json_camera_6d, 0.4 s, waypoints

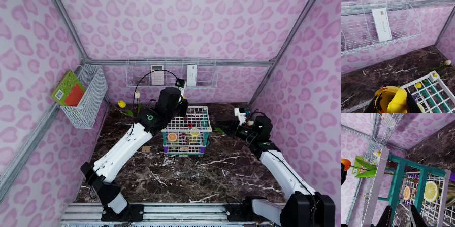R 243 53 737, -81 -31 50, 36 41 84, 21. L 52 -61 679, 40 -38 83, 90 31 -29, 29. Camera 886, -1 -63 -77
{"right": {"position": [0.243, 0.053, 0.737], "rotation": [0.468, -0.856, 0.217, 0.360, 0.409, 0.838], "gripper": 0.021}, "left": {"position": [0.052, -0.061, 0.679], "rotation": [0.149, -0.869, -0.471, 0.904, 0.313, -0.292], "gripper": 0.029}}

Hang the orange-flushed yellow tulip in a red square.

{"right": {"position": [0.242, 0.053, 0.737], "rotation": [0.460, -0.863, 0.208, 0.368, 0.398, 0.840], "gripper": 0.022}, "left": {"position": [0.051, -0.056, 0.684], "rotation": [0.134, -0.863, -0.488, 0.906, 0.306, -0.293], "gripper": 0.024}}
